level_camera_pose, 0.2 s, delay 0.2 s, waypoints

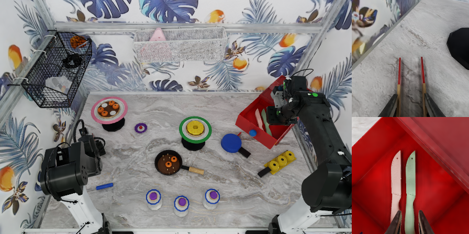R 390 661 513, 2 91 42, 100 -1 -2, 24. L -394 861 513, -37 56 74, 89 0 45, 37. Camera 874, 0 78 62, 100 -1 0
R598665378502591542600499498024 L401715378463556574589500545037

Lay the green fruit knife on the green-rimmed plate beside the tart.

R598670378501590543600499499023 L401712378462555574589500545036
